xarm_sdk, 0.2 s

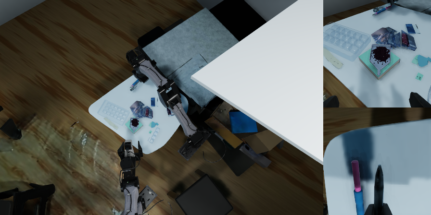R 494 -304 47, 5 -1 -100, -100 0 -5, 10. L 249 27 107, 65 -63 -42, -69 -72 1, 80. Camera 3 42 1368, 20 -21 -96, -73 -68 0
right.set_servo_cartesian([493.8, -303.8, 47.4, -177.3, -0.8, -89.9])
right.set_gripper_position(89)
left.set_servo_cartesian([249.4, 26.8, 106.7, 178.9, -65.0, -42.8])
left.set_gripper_position(735)

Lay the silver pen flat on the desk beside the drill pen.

right.set_servo_cartesian([484.5, -301.6, 28.5, -180.8, -0.1, -90.6])
right.set_gripper_position(39)
left.set_servo_cartesian([249.3, 26.8, 106.5, 178.9, -64.9, -42.8])
left.set_gripper_position(743)
